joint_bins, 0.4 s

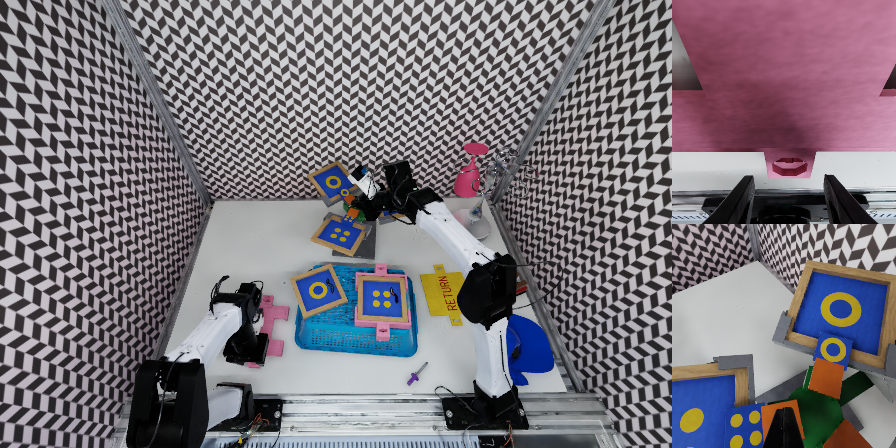R joints 24 123 120 -35 -26 -18, 510 5 235, 46 68 -57, 82 -57 -1, 0. L joints -4 72 36 -67 0 -1, 120 295 34, -23 1 -97, -6 -100 0, 51. Camera -107 58 905, 63 1 -78, -1 -100 -1

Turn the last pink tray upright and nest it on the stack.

128 128 128 128 128 128 0 129 132 122 138 128 129 141
